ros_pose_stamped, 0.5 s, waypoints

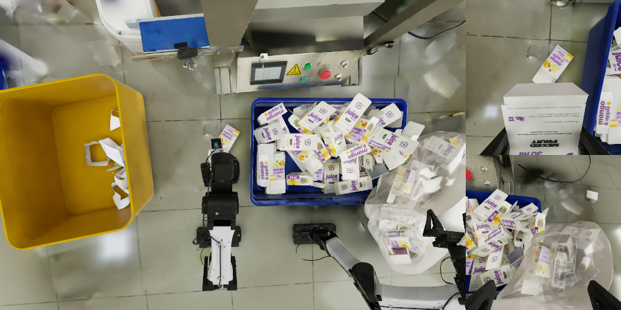R 218 -459 415, 75 -18 -64, -6 -98 20, 95. L 363 216 276, 29 3 -96, 10 -100 0, 66. Camera 476 221 1063, -11 -6 -99, 0 -100 6
right_pose: {position: {x: 0.2179, y: -0.4592, z: 0.4152}, orientation: {x: 0.905, y: 0.013, z: 0.412, w: 0.103}}
right_gripper: {position: 0.0946}
left_pose: {position: {x: 0.3632, y: 0.2164, z: 0.2759}, orientation: {x: -0.988, y: -0.049, z: -0.148, w: 0.006}}
left_gripper: {position: 0.0664}

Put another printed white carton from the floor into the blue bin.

right_pose: {position: {x: 0.2181, y: -0.4590, z: 0.4151}, orientation: {x: 0.905, y: 0.013, z: 0.412, w: 0.103}}
left_pose: {position: {x: 0.3398, y: 0.0254, z: 0.2539}, orientation: {x: -0.991, y: -0.025, z: -0.128, w: -0.034}}
left_gripper: {position: 0.0652}
